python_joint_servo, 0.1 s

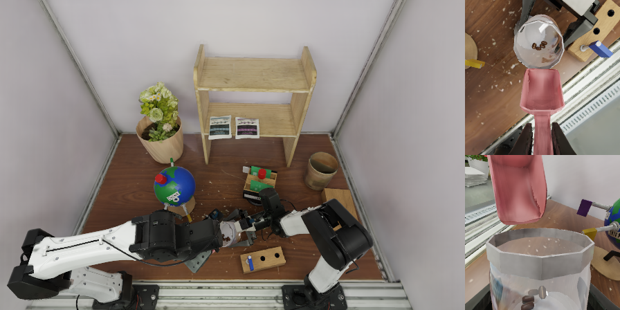R joints 28 96 29 27 -74 -55, 180 -25 88, -29 94 -21, 91 33 25, 77. L joints -79 79 81 -79 -12 -36, 86 51 210, 24 -18 -95, -67 -74 -3, 22. Camera -125 -42 883, 64 0 -77, 0 -100 0
right.servo_j([0.490, 1.677, 0.507, 0.475, -1.295, -0.954])
right.gripper.move(0.077)
left.servo_j([-1.381, 1.373, 1.413, -1.381, -0.205, -0.627])
left.gripper.move(0.022)

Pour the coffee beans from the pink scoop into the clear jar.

right.servo_j([0.462, 1.602, 0.539, 0.467, -1.197, -0.840])
right.gripper.move(0.064)
left.servo_j([-1.482, 1.191, 1.293, -1.313, -0.360, -0.721])
left.gripper.move(0.016)
